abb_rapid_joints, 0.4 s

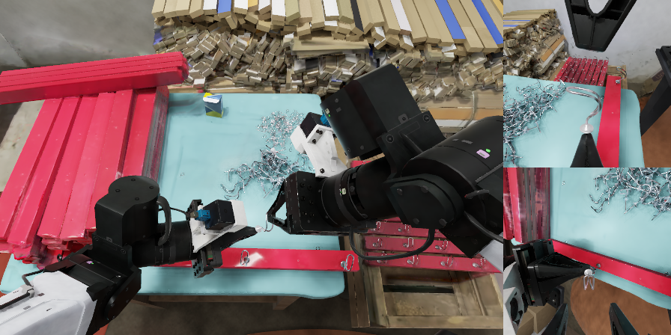R joints 30 68 57 -56 -22 30, 196 -40 178, 12 51 -85, 12 -86 -50, 41. L joints -23 70 10 28 48 28, 195 12 104, 23 -91 -35, -97 -23 -7, 1. Camera 56 5 569, 48 1 -88, 1 -100 0
T_ROB_R: MoveAbsJ [30.5,68.4,56.9,-55.6,-22.2,29.7], vmax, fine, tool0;
T_ROB_R: g_MoveTo 40.7;
T_ROB_L: MoveAbsJ [-22.5,70.0,10.5,27.8,48.5,28.5], vmax, fine, tool0;
T_ROB_L: g_MoveTo 0.7;

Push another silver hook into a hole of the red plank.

T_ROB_R: MoveAbsJ [33.8,69.0,52.5,-48.6,-19.6,32.9], vmax, fine, tool0;
T_ROB_R: g_MoveTo 41.6;
T_ROB_L: g_MoveTo 0.0;
